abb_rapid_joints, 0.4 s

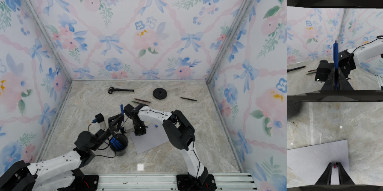R joints 47 124 92 -58 0 -54, 275 -6 16, -1 -1 -100, 98 20 -1, 17. L joints -41 59 13 60 3 -12, 244 80 269, 69 -68 23, -72 -66 20, 9. Camera -126 -18 888, 63 -1 -78, -1 -100 1
T_ROB_R: MoveAbsJ [47.2,124.2,92.0,-58.0,0.1,-54.2], vmax, fine, tool0;
T_ROB_R: g_MoveTo 17.0;
T_ROB_L: MoveAbsJ [-41.5,58.8,12.8,59.8,3.1,-11.9], vmax, fine, tool0;
T_ROB_L: g_MoveTo 8.8;

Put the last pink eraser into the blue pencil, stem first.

T_ROB_R: MoveAbsJ [47.3,124.2,92.4,-58.6,0.2,-54.1], vmax, fine, tool0;
T_ROB_R: g_MoveTo 0.0;
T_ROB_L: g_MoveTo 0.0;
